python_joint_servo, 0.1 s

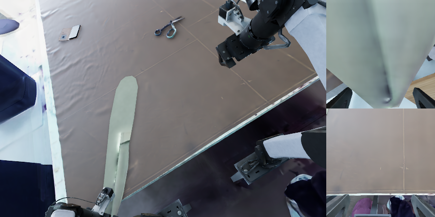R joints -13 77 99 -85 -5 -12, 274 -274 312, 46 -1 -89, 1 -100 1, 92. L joints 52 87 41 -45 -11 91, 100 424 13, -17 11 -98, -63 -78 3, 92. Camera 0 11 705, 52 -2 -85, -45 -86 -25
right.servo_j([-0.219, 1.344, 1.733, -1.482, -0.082, -0.209])
right.gripper.move(0.092)
left.servo_j([0.908, 1.514, 0.723, -0.791, -0.193, 1.590])
left.gripper.move(0.092)

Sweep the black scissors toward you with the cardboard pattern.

left.servo_j([0.914, 1.508, 0.724, -0.785, -0.201, 1.584])
